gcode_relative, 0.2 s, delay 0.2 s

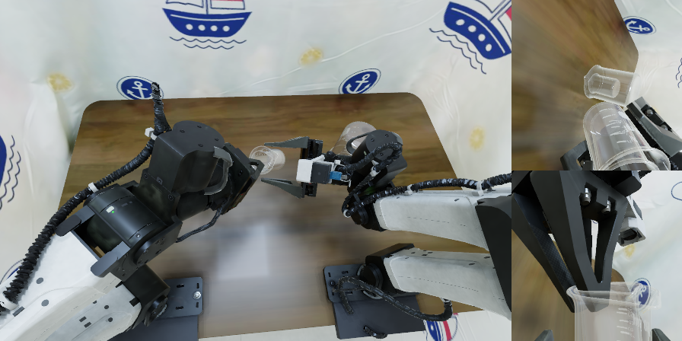R 213 -13 181, 17 99 0, 83 -14 55, 63. L 195 14 198, 50 -66 -56, 33 -46 83, 10. Camera -7 50 607, 43 -8 -90, -8 -100 5

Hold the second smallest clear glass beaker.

T1 G91 G1 X0.3 Y0.2 Z-0.1 A0.2 B0.0 C-0.2 S20.1
T2 G91 G1 X-1.2 Y0.2 Z-0.4 A0.1 B0.3 C-0.3 S0.0
